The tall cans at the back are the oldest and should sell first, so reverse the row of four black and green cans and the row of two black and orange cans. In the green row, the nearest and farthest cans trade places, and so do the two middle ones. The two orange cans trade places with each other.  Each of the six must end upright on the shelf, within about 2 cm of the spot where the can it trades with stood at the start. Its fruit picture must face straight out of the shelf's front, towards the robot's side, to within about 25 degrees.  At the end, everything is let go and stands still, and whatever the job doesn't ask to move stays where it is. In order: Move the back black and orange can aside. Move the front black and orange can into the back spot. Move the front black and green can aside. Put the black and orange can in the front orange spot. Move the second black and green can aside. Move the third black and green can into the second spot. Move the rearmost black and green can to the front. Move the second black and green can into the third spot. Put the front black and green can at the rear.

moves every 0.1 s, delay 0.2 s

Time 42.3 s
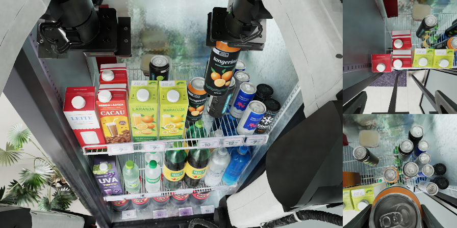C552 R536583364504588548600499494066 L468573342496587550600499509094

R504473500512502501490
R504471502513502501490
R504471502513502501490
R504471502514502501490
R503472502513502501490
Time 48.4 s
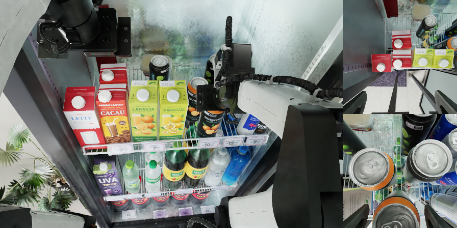C552 R537627366497580560600499505079 L468573342496587550600499509094

R501486485491500500500
R501469492495500500500
R506463507498497500500
R511469515498495500500
R518484526496491500500
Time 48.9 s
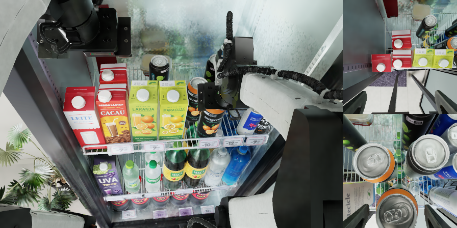C552 R538621364497583556600500506079 L468573342496587550600499509094

R521499536494488500500
R519507536494488500500
R514508532496488501500
R506504522498490501500
R503502516499492501500
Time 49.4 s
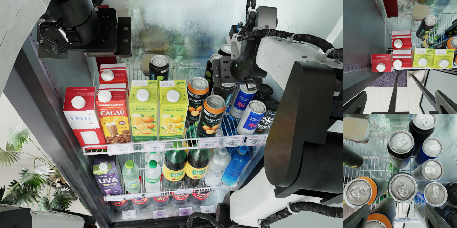C552 R548616380494583556599499512079 L468573342496587550600499509094

R500503507498495501500
R499504503498496501500
R498504501497497501500
R499505500497498501500
R499505500497498501500
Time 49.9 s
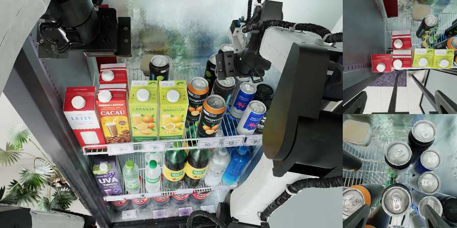C552 R549615384491582556598499517079 L468573342496587550600499509094

R499505499497498501500
R499505499497499501500
R500503498
R500502499
hold
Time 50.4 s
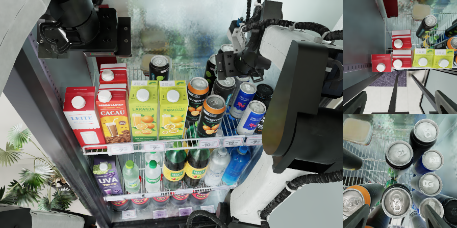C552 R548616384490583555598500519079 L468573342496587550600499509094

hold
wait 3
R500506501
R500512501
R499517502
R499521502
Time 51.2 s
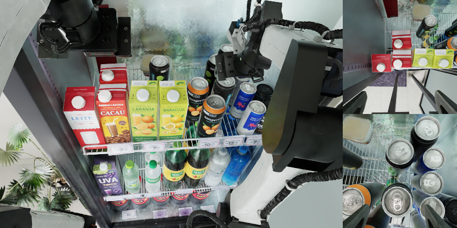C552 R548617384489584554598501519079 L468573342496587550600499509094

R499524500
R499524499
R499522500
R499520501
R499519501
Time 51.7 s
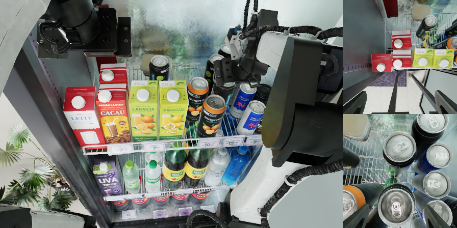C552 R548623384489584553598501519079 L468573342496587550600499509094

R499518500
R499514499
R499511499
R499508499
R499508498
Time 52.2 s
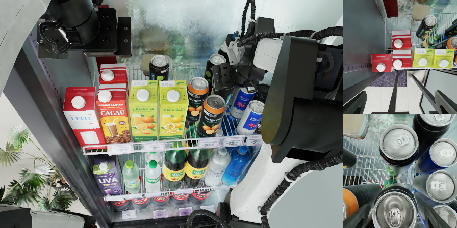C552 R549626385489584554598500519079 L468573342496587550600499509094

R498509497
R498509497
R499507497
R499504499
hold
